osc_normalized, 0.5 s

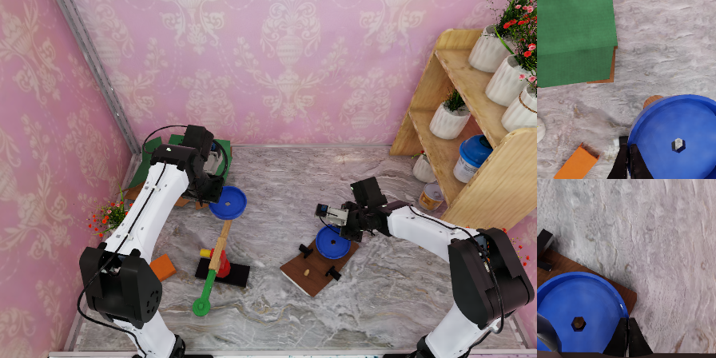R 366 -132 66, 38 37 -85, 92 -26 30, 4. L 374 226 205, 32 -8 -94, -24 -97 0, 4. Camera -117 69 891, 62 0 -78, 0 -100 0

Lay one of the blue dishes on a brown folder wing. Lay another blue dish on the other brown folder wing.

[-0.005, 0.003, -0.003, 0.000, 0.000, 0.000, 1.00, 0.000, 0.000, 0.000, 0.000, 0.000, 0.000, 1.00]
